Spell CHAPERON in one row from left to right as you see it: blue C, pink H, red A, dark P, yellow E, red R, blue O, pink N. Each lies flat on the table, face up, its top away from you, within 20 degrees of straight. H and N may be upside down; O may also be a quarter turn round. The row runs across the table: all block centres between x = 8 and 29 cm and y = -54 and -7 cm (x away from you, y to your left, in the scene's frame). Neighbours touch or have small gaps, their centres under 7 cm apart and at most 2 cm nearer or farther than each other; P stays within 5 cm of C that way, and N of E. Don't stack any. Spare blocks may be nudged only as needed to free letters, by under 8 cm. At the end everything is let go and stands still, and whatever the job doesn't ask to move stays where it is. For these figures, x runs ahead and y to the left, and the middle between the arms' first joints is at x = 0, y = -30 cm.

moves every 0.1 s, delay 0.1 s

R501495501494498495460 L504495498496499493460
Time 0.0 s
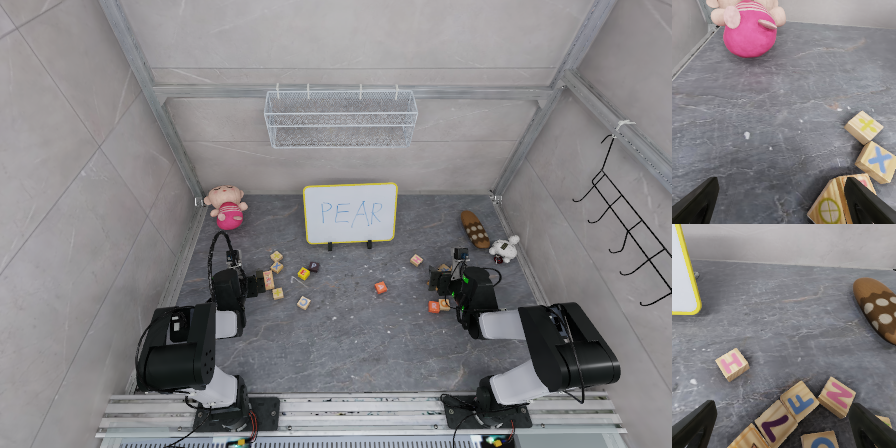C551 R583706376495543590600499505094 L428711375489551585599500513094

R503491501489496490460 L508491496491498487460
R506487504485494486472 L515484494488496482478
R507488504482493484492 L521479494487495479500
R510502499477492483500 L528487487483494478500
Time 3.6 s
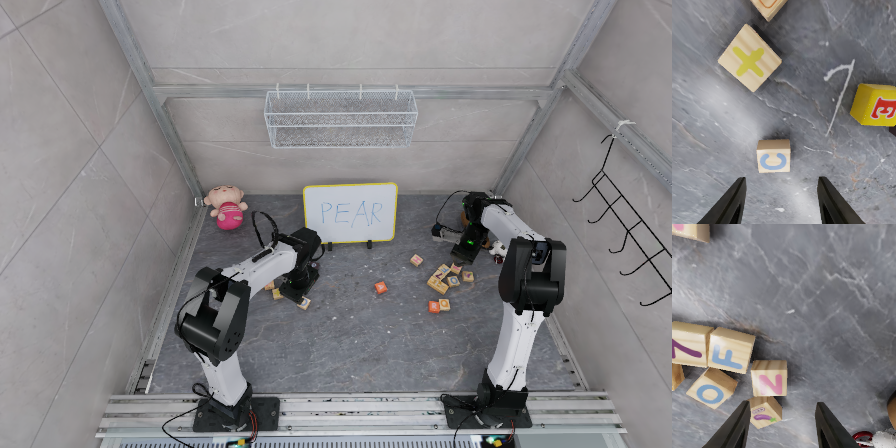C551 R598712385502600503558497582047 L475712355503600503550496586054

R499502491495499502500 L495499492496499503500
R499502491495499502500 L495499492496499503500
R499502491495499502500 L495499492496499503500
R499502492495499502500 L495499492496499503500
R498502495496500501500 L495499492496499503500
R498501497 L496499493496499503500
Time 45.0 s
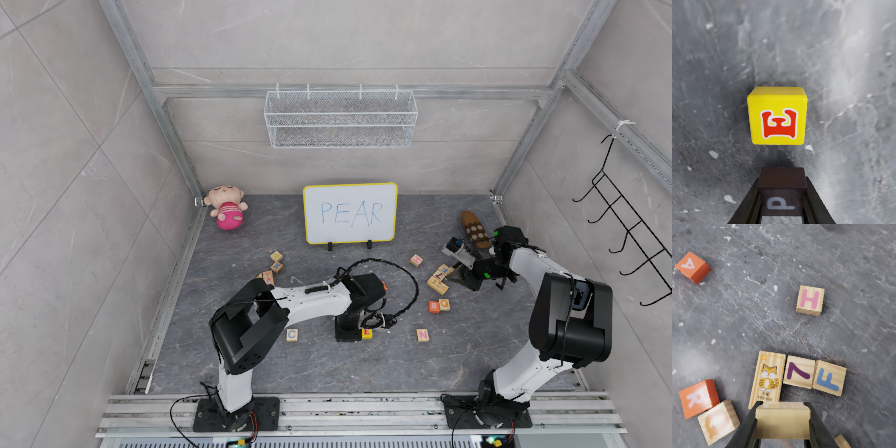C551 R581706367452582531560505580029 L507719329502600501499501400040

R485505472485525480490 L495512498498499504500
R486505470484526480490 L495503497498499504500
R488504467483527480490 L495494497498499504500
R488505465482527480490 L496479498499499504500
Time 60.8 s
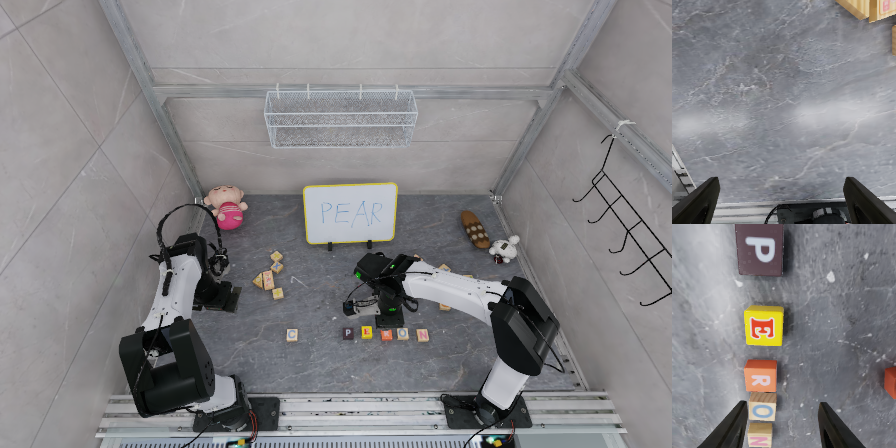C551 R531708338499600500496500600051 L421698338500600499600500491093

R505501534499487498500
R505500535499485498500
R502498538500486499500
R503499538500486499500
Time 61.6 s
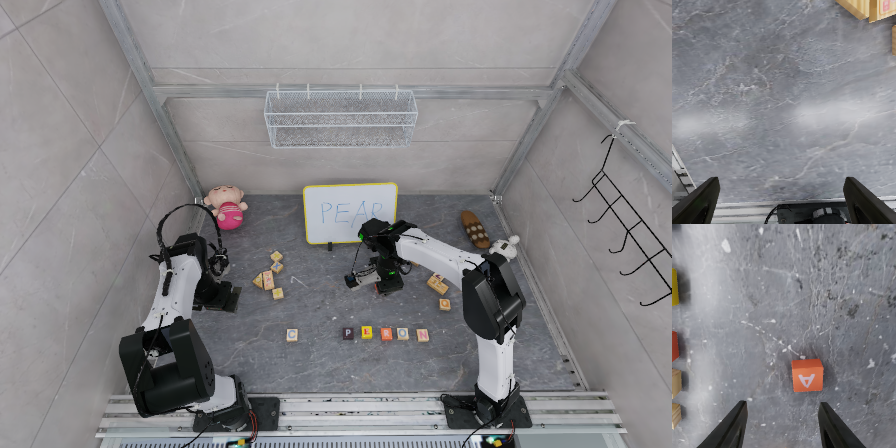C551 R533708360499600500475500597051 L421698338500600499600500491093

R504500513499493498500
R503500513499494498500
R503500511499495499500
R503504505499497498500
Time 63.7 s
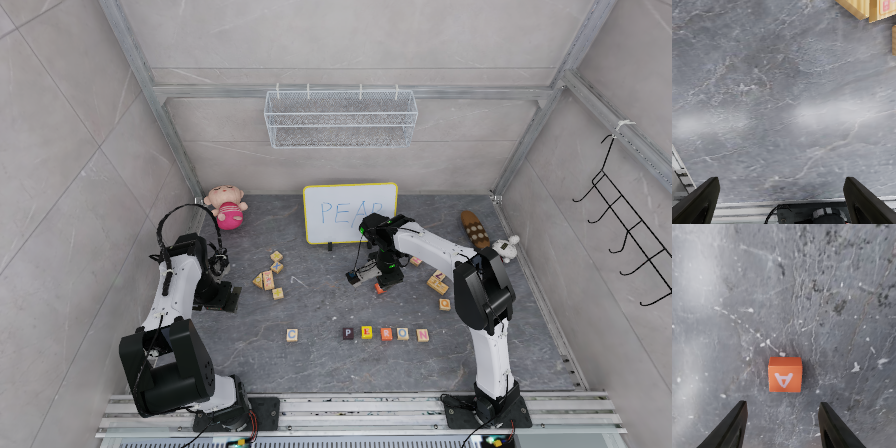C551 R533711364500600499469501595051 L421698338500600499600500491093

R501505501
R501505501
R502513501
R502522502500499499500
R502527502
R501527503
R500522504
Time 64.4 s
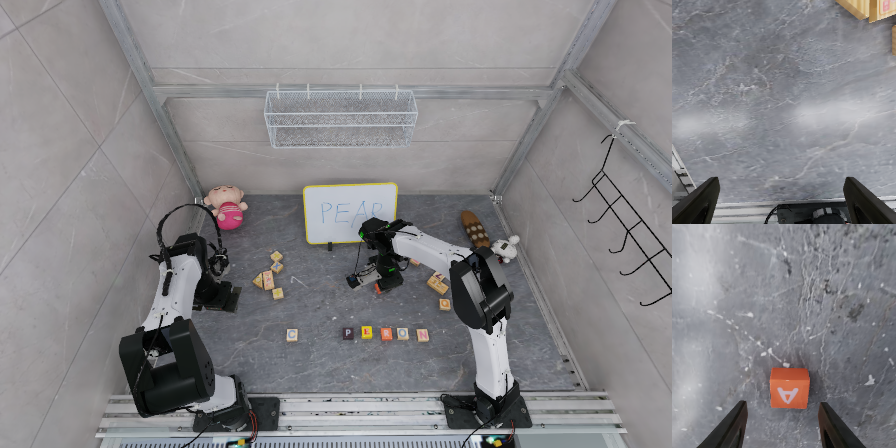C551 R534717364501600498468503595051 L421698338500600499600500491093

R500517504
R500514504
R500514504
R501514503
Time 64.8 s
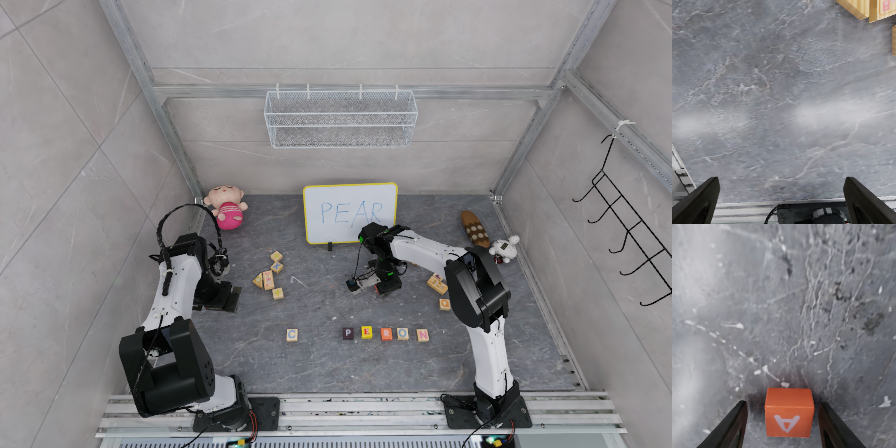C551 R534721364500600499468501595051 L421698338500600499600500491093

R501514502
R502515502500500499460
R502516501500500499460
R503512498499500499468
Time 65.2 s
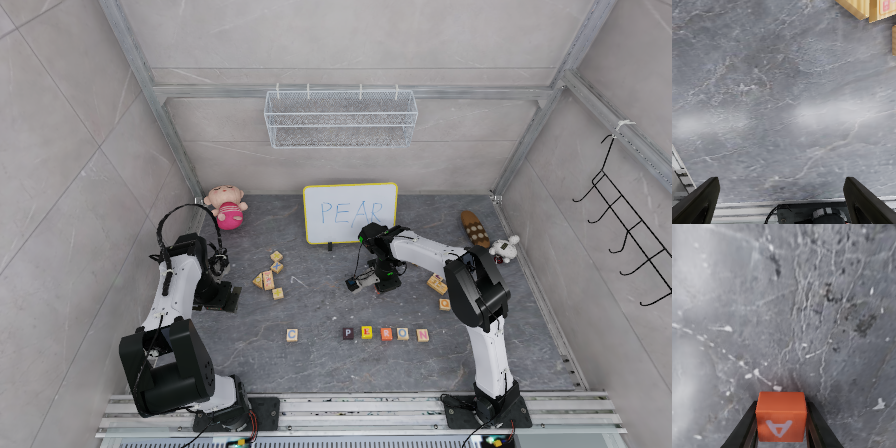C551 R534721365500600500468500595028 L421698338500600499600500491093

R503510499498500499472
R503497498498500499472
R503484498498500499472
R502466499
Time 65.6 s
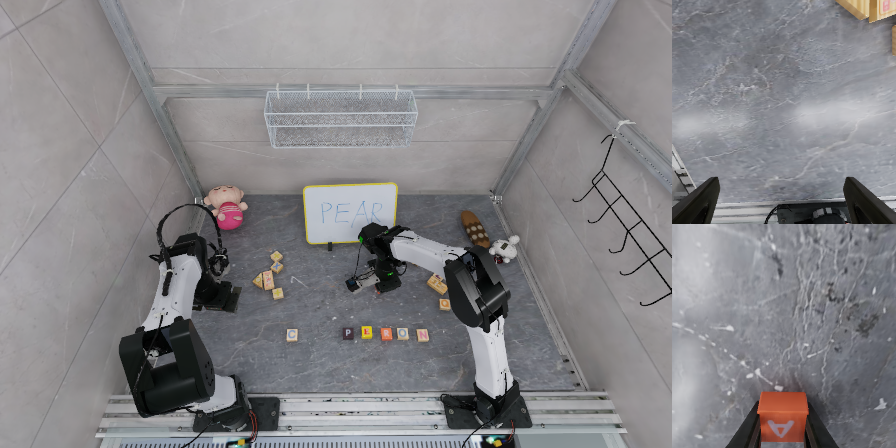C551 R534721365500600499467501595028 L421698338500600499600500491093

R502449500
R502457499500477500490
R504471496500453499490
R506483493499457499490
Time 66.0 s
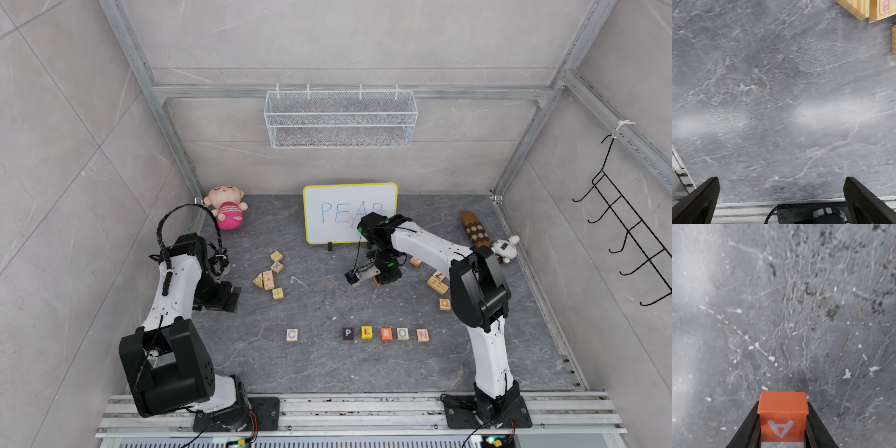C551 R533711366500600499453501588028 L421698338500600499600500491093

R505487495499471499490
R503487498501485500490
R502487500501493501490
R501487500502496501490
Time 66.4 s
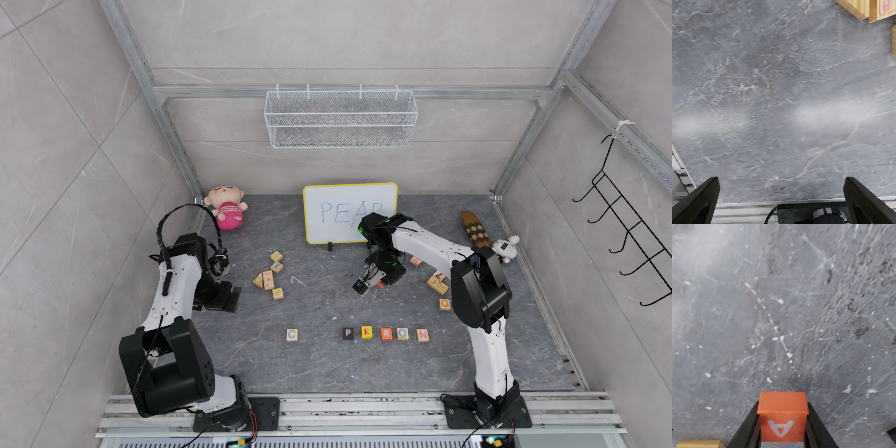C551 R534711365502600497434503575028 L421698338500600499600500491093

R501487500
R501487500
R501487500
R501487500
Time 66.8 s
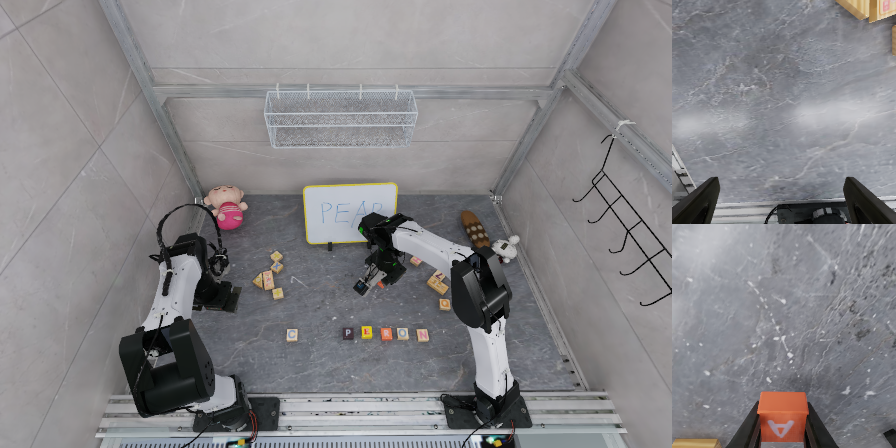C551 R534711365502600497432503574028 L421698338500600499600500491093

R501488500
R501491500
R501495501
R500499501
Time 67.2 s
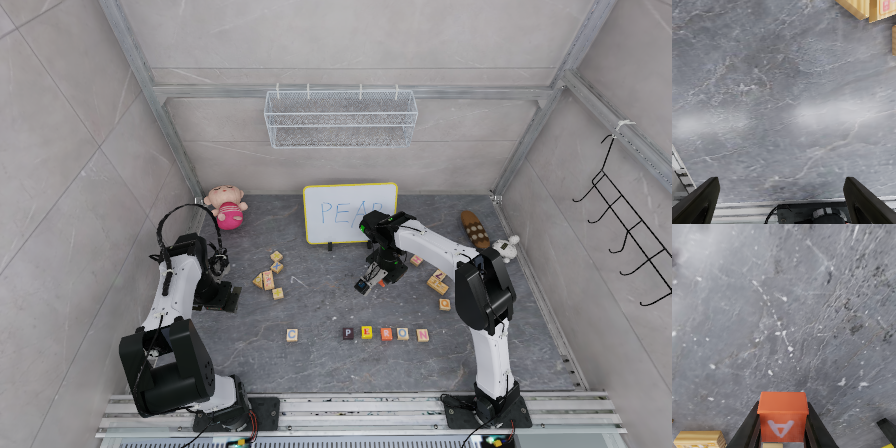C551 R534708364501600499432501573028 L421698338500600499600500491093

hold
R500500502
hold
hold
hold
R500500502
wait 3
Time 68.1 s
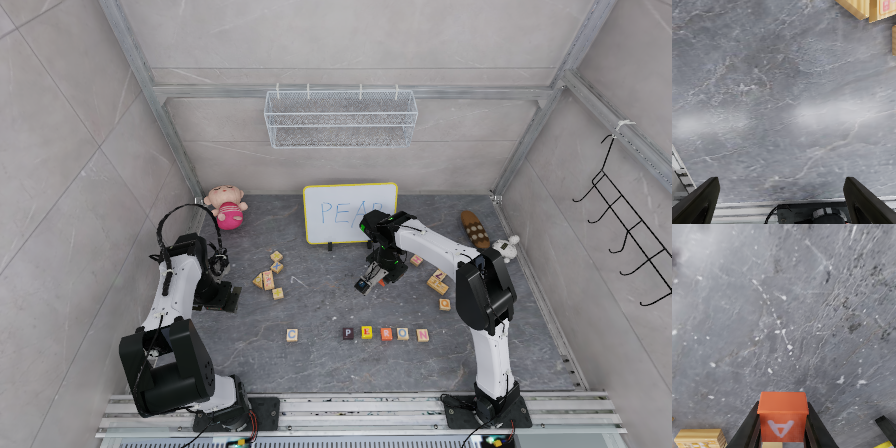C551 R534708365501600499432501573028 L421698338500600499600500491093

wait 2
R494501494499497500490
R487502488499493500490
R477502478499487500490
R469502470499481500490
R473502472499483500490
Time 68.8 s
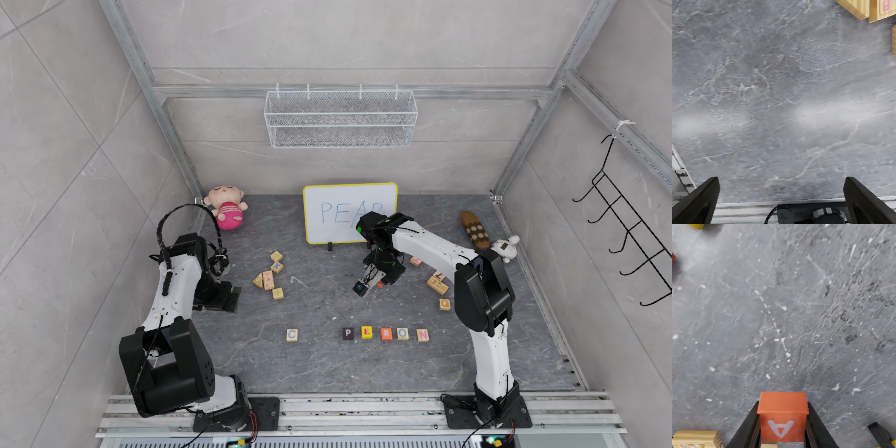C551 R529708361501600499425501567028 L421698338500600499600500491093

R474502471499482500490
R475502470500482500490
R476501471500483500490
R472501468500481500490
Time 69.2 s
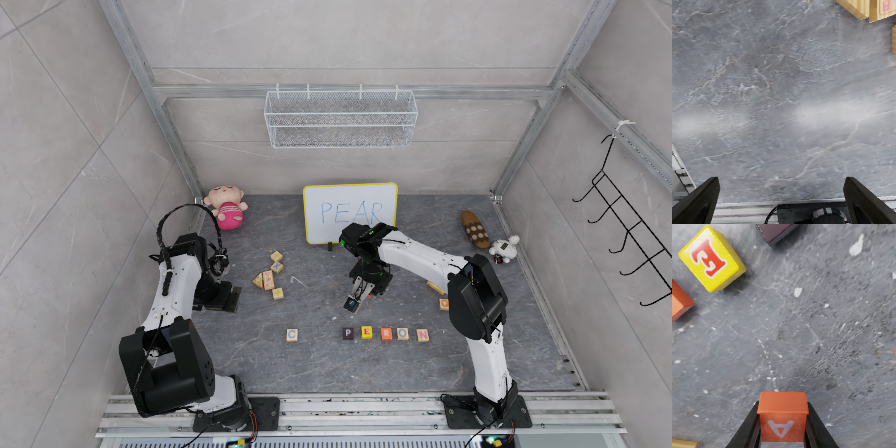C551 R520708352501600499414502552028 L421698338500600499600500491093

R470501468500480500490
R474501472500482500490
R472501472500481500490
R471501472500481500490
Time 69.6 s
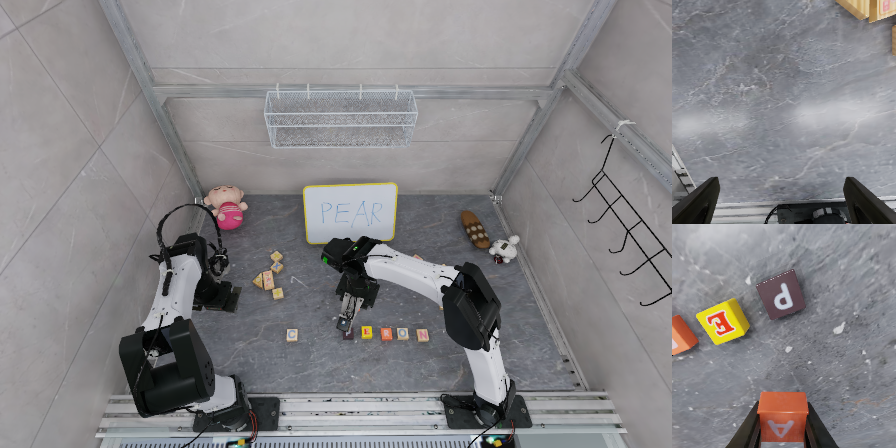C551 R511707343501600500406501534028 L421698338500600499600500491093

R473503474499482499490
R473512471499481498490
R474521470498481496490
R480524474498484496490
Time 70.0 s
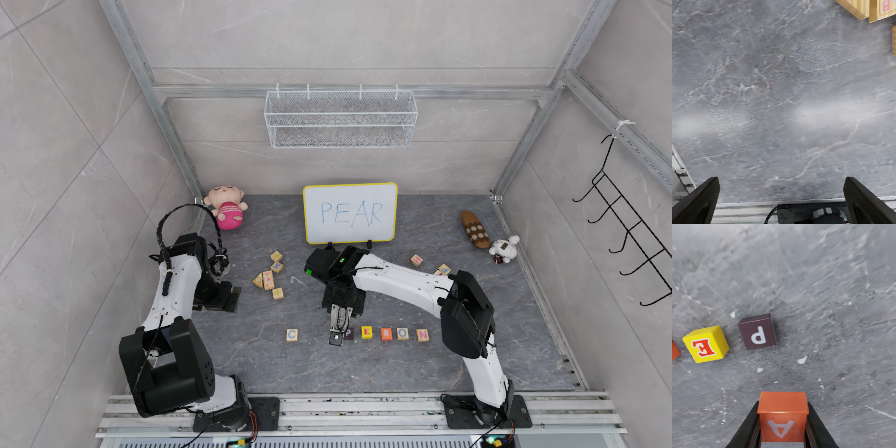C551 R501706335498600501401498515028 L421698338500600499600500491093

R482526479498486497490
R484525483499488498490
R487530489499492499490
R490535493499495499490
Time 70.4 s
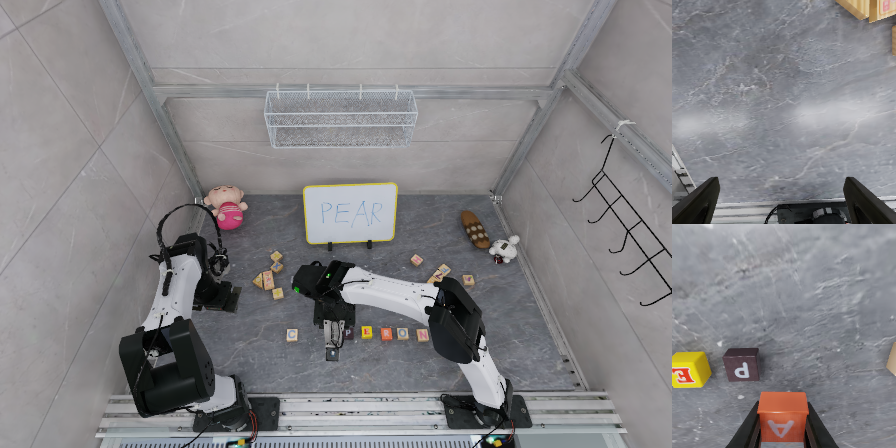C551 R497710329500600500400500503028 L421698338500600499600500491093

R495537496499497499490
R499539497
R499536496
R498532497
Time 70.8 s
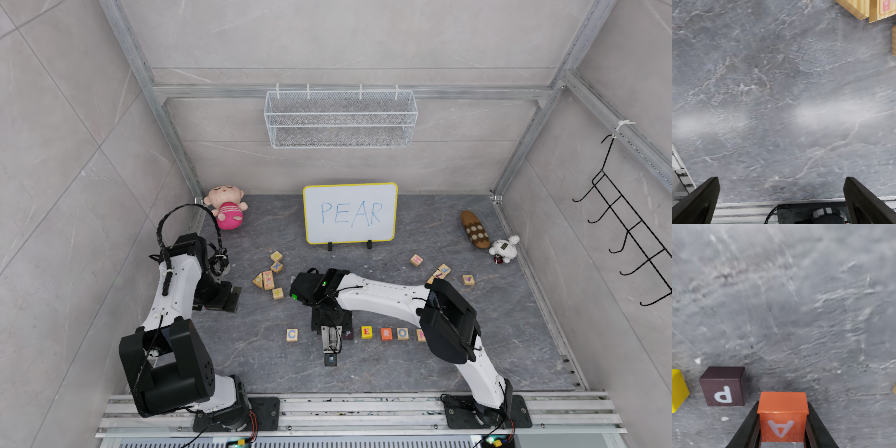C551 R496717329500600500400500501028 L421698338500600499600500491093

R498529497
R499527496
R501525495499499498514
R502524495498499497513
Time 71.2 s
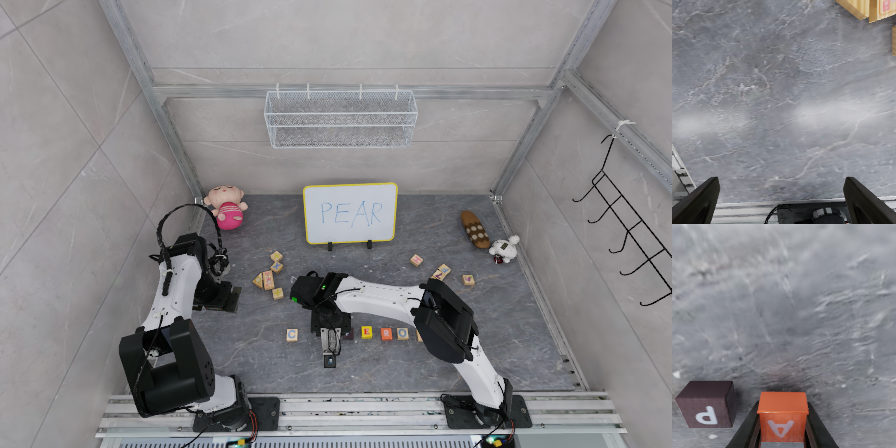C551 R495720330499600501400499501029 L421698338500600499600500491093

R502515495498499497512
R502507495498499497500
R501497495499499497500
R501488495499499497500
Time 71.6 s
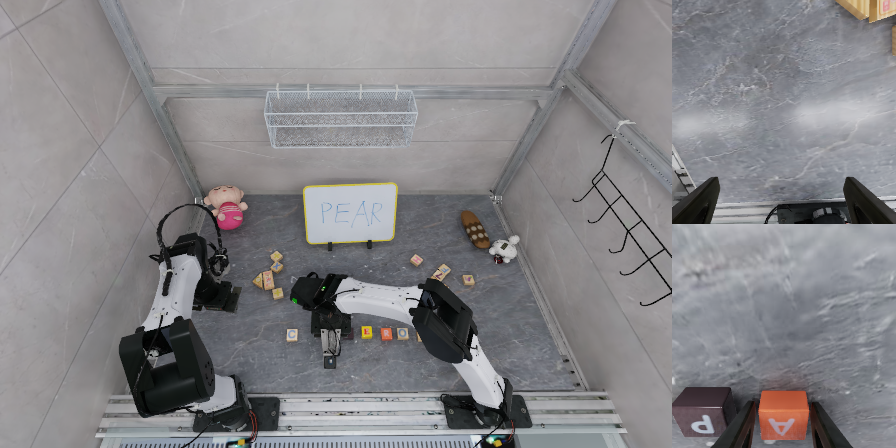C551 R495720330499600501400499501040 L421698338500600499600500491093

R502477495499499498500
R504469494498499497500
R512473500498502497507
R519478506499504498507
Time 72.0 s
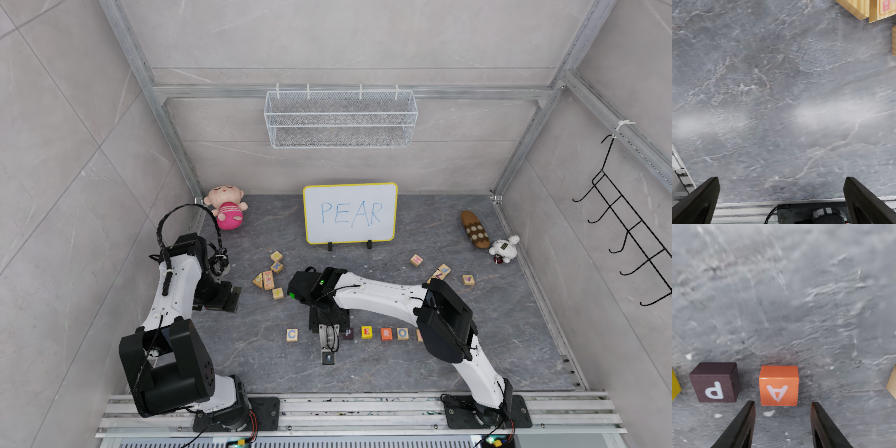C551 R494712330499600501400499501043 L421698338500600499600500491093

R531489514498508498500
R537496522498511498500
R536501522498511498500
R534503521498511498500
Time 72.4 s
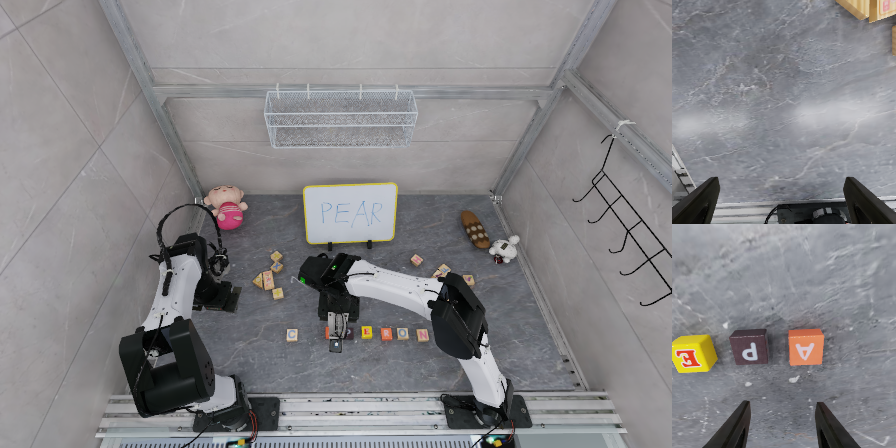C551 R504709338501600500401500512047 L421698338500600499600500491093

R532503520499510499500
R531502522499510500500
R531501524500511501500
R531501527500511501500
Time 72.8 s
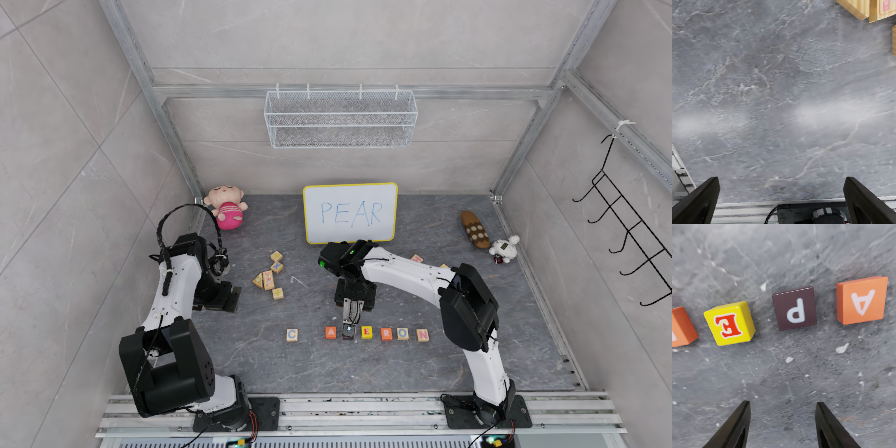C551 R515709346502600499403503524047 L421698338500600499600500491093

R530502526500511501500
R530502525500511501500
R531502525500511501500
R530502524500510501500
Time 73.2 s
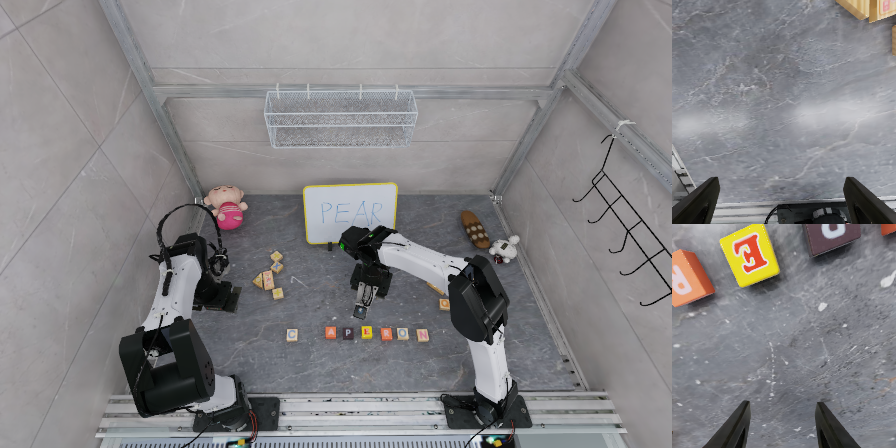C551 R526709356502600498408503538047 L421698338500600499600500491093

R530501525500510501500
R530502525500510501500
R529501526500510501500
R528501527501511501500
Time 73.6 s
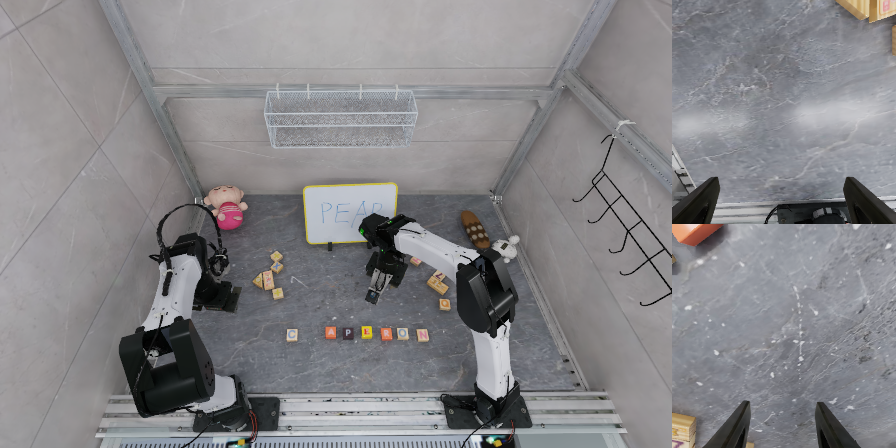C551 R537709364502600499413502550047 L421698338500600499600500491093

R528502528500511501500
R528507526498511500500
R530510526497511500500
R531514524496510499500
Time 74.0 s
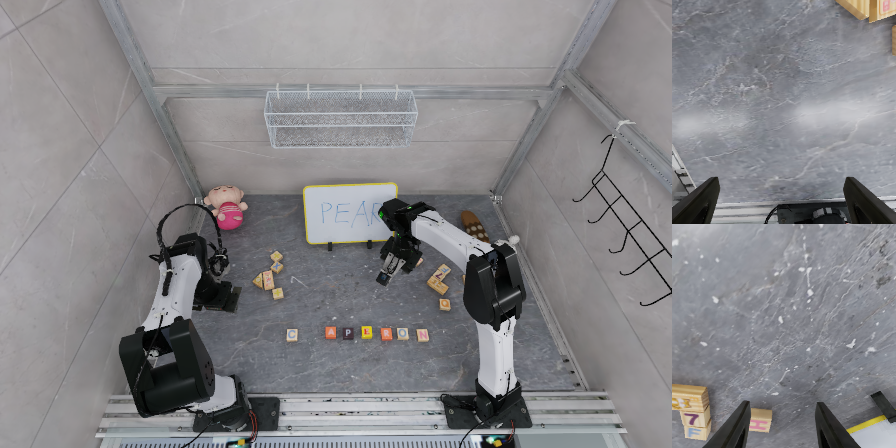C551 R547706376500600503421498562047 L421698338500600499600500491093

R530514521495510499500
R529512521495510499500
R526512519495509500500
R522513515495508500500
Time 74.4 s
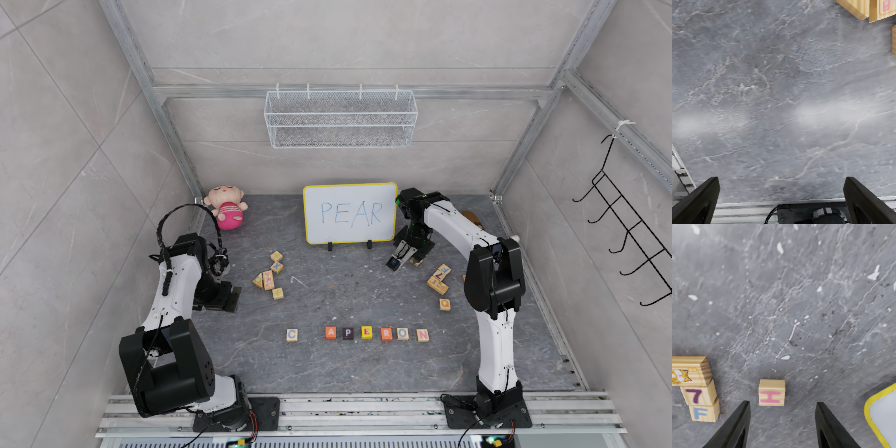C551 R558706385500600503429498571047 L421698338500600499600500491093

R515514508495506500500
R511515505495505500500
R508516504495504500500
R508516505495504500500
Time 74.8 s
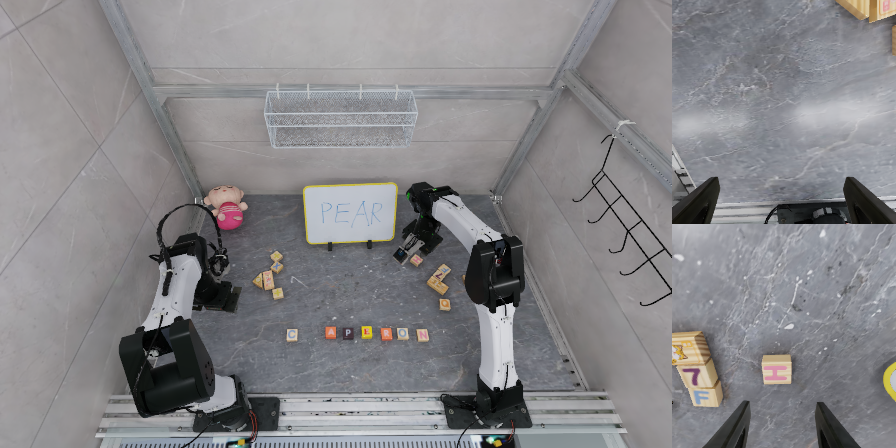C551 R563706389500600503433498575047 L421698338500600499600500491093

R507517504495504500500
R504519500495503500500
R500521497495502500500
R498522496495501500500
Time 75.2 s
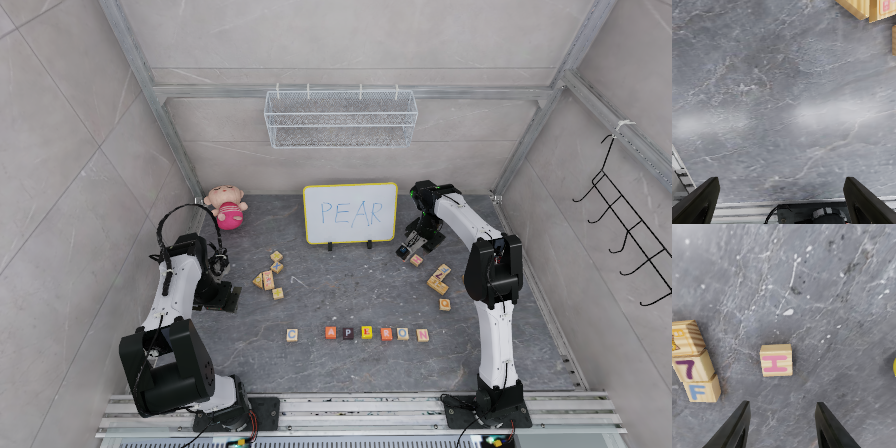C551 R565707391501600502435499576047 L421698338500600499600500491093

R498524496495501500500
R498526496496501500500
R498525496496501500500
R498522496496501500500
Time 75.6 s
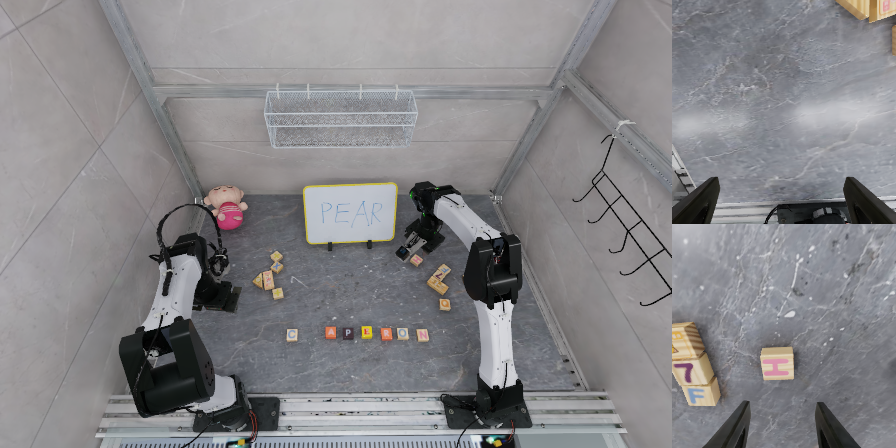C551 R566709390501600501435500576047 L421698338500600499600500491093

R497518498497501501500
R497518498497501501500
R497518498497501501500
R498518497497501500500
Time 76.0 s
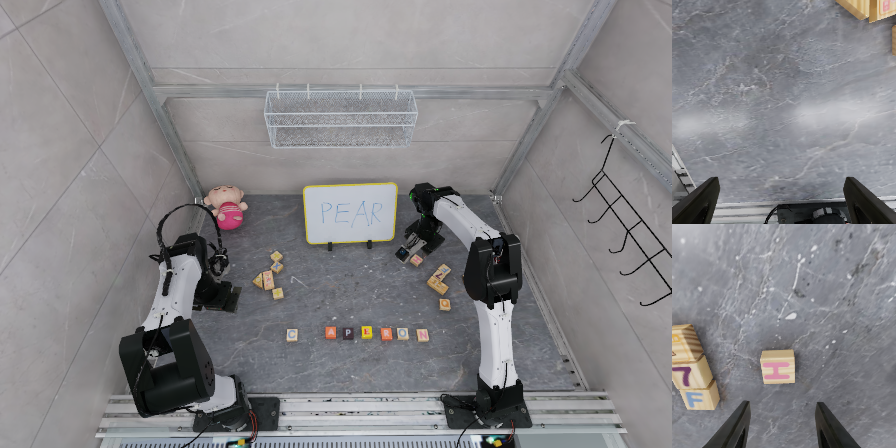C551 R566709391501600502435499576047 L421698338500600499600500491093

R498518496496501500500
R498517496496501500500
R498517497496501500500
R498517497496501501500
R498517497496501501500
R498517497496501500500
R498517497496501500500
R499518495496502500500
R500520494496502501500
R500528494496502501500
